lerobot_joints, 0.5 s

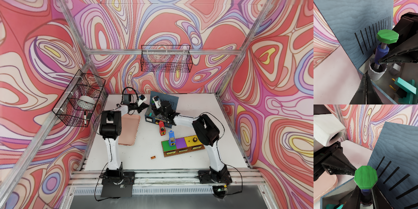R joints 39 126 83 23 1 1, 487 83 135, 75 58 -33, 61 -79 -1, 20. L joints -3 124 83 -4 58 40, 502 137 111, 34 -86 -38, -93 -37 0, 0. Camera -121 64 886, 64 -1 -77, -1 -100 0
{"right_j1.pos": 39.2, "right_j2.pos": 125.6, "right_j3.pos": 83.2, "right_j4.pos": 23.2, "right_j5.pos": 0.7, "right_j6.pos": 0.5, "right_grip.pos": 22, "left_j1.pos": -3.0, "left_j2.pos": 123.8, "left_j3.pos": 83.5, "left_j4.pos": -3.9, "left_j5.pos": 57.6, "left_j6.pos": 39.6, "left_grip.pos": 0}

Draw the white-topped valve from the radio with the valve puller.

{"right_j1.pos": 39.1, "right_j2.pos": 127.4, "right_j3.pos": 82.7, "right_j4.pos": 27.4, "right_j5.pos": 0.6, "right_j6.pos": 0.7, "right_grip.pos": 4, "left_j1.pos": -3.1, "left_j2.pos": 125.8, "left_j3.pos": 82.8, "left_j4.pos": -6.6, "left_j5.pos": 56.1, "left_j6.pos": 40.1, "left_grip.pos": 0}
